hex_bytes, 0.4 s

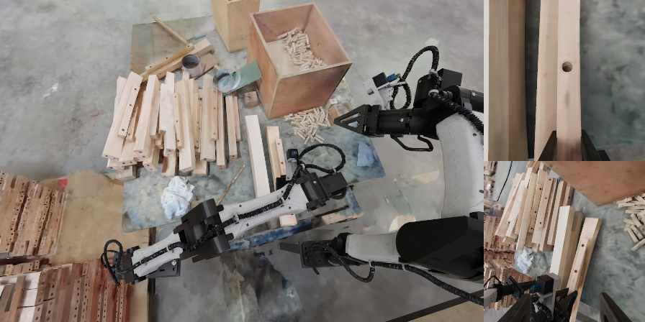R 282 469 293, -70 61 36, 71 66 26, 60. L 163 666 186, -5 87 48, 100 1 8, 19. Camera 735, 2 93 36, 100 -2 0

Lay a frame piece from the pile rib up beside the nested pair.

8008008008008008005B37F88028078037FE7FFFFF
